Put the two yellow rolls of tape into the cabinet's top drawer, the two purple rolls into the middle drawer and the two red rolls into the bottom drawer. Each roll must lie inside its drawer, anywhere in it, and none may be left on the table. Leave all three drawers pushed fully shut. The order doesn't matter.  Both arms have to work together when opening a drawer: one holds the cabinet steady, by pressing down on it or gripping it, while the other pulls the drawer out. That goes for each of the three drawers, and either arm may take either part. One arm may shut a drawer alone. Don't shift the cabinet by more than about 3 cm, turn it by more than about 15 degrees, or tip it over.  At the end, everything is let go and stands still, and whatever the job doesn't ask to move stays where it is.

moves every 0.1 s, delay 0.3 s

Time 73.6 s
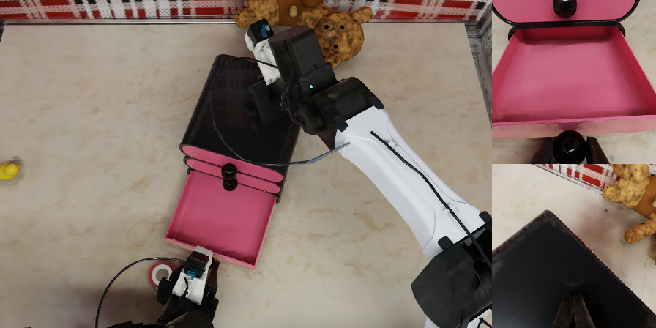C568 R512674358467574559587499550000 L487712289533546582593502462029

R502515497495500498500 L498498499
R502515497495500498500 L499499500
R502515497495500498500 L499499500
R502515497495500498500
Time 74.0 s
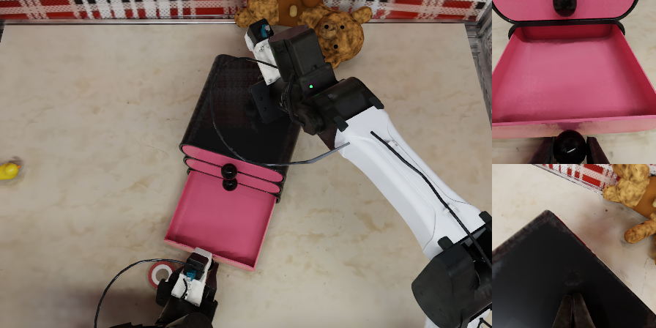C568 R512674358467574559587499550000 L487712288533547582592502462029

R502515497495500498500
R502515497495500498500
R502515497495500498500
R502515497495500498500
R502515497495500498500
R502515497495500498500
R502515497495500498500 L500499501501499499517
R502515497495500498500 L500499501501499499517
R502515497495500498500 L500499501501500500513
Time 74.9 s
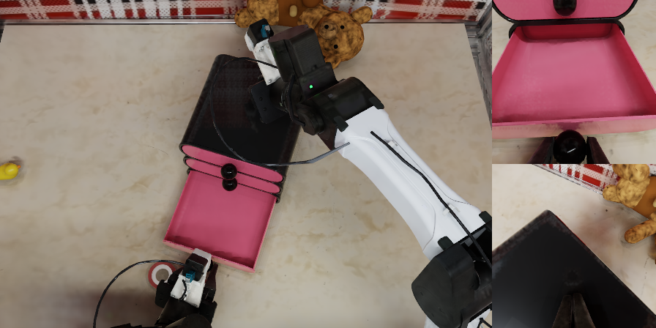C568 R512674358467574559587500550000 L487712288533547582592502462029

R502515497495500498500 L500502500500502503500
R502515497495500498500 L500503499500502504500
R502515497495500498500 L500503499500502504500
R502515497495500498500 L488501491500499507500
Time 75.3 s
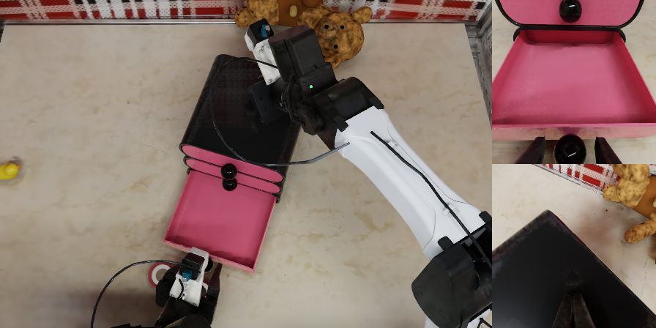C568 R512674358467574559587500550000 L487711288533545583593498464045

R502515497495500498500 L475498484500496510500
R502515497495500498500 L473508470485497513518
R502515497495500498500 L473523462470497517518
R502515497495500498500 L479532457450497523527
R502515497495500498500 L484535450435497526518
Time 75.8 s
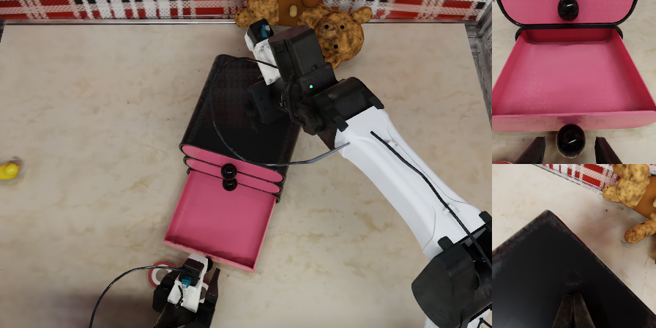C568 R512674358467574559587500550000 L485709284532547582593501463053

R502515497495500498500 L495523470450497517509
R502515497495500498500 L503514490470497509500
R502515497495500498500 L498514496488498505500
R502515497495500498500 L496514502497498504500
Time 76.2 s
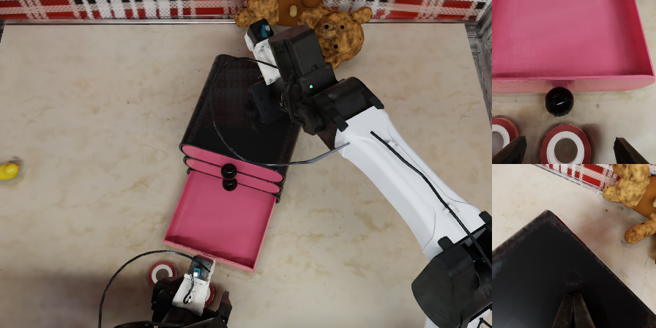C568 R512674358467574559587500550000 L486714277523578559594499465079

R502515497495500498500 L496509502
R502515497495500498500 L497505502
R502515497495500498500 L496502502
R502515497495500498500 L497501502
